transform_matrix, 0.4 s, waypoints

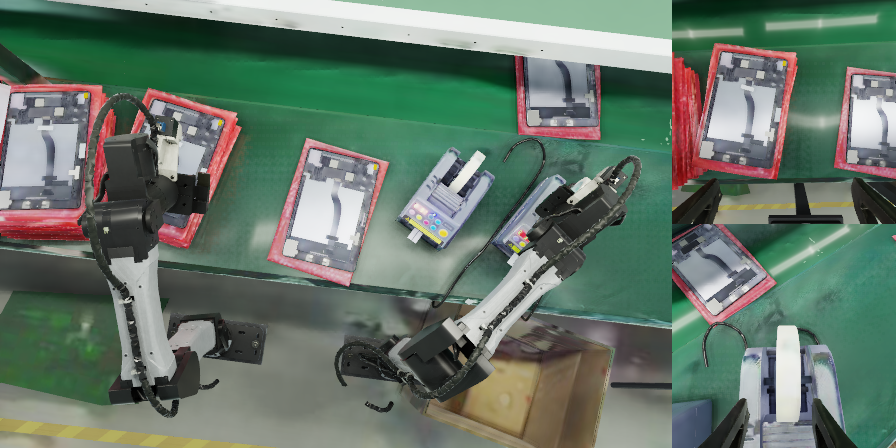R 342 -477 195, 54 -39 -75, -59 -81 -1, 47. L 272 231 306, 47 1 -88, -2 -100 -2, 93. Camera 74 -61 1219, 17 2 -99, 12 -99 0
right matrix: 0.603 -0.587 0.540 0.342 -0.443 -0.809 -0.386 -0.477 0.663 -0.006 -0.748 0.195; gripper: 0.047
left matrix: 0.882 -0.018 0.471 0.272 -0.027 -1.000 0.012 0.231 0.471 -0.023 -0.882 0.306; gripper: 0.093

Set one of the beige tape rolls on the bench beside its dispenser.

right matrix: 0.607 -0.586 0.537 0.367 -0.442 -0.811 -0.384 -0.499 0.661 -0.004 -0.751 0.160; gripper: 0.042
